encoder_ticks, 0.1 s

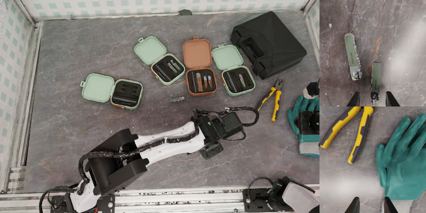R joints -28 66 48 -53 -10 -28, 222 -393 101, 34 1 -94, 0 -100 0, 30. L joints -67 121 89 -47 -2 -4, 180 -100 25, 12 -17 -98, -89 -46 -3, 33. Camera -20 47 880, 37 1 -93, -3 -100 -2
1724,2801,2590,1445,1933,1734,30,1285,3422,3064,1518,2024,2004,33

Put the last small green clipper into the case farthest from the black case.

1724,2801,2590,1445,1933,1734,30,1282,3429,3066,1521,2042,2003,34
